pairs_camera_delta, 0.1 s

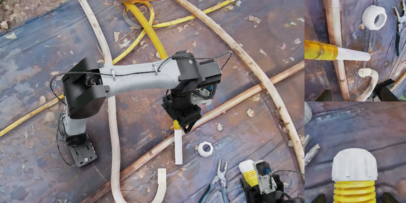R 321 246 949, -24 -38 89, 94 -32 11, 68. L 87 67 893, 7 70 71, 53 58 -62, 60. Camera 1003, 0 -29 -96

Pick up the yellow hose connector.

R: grip=-4 | L: grip=+1
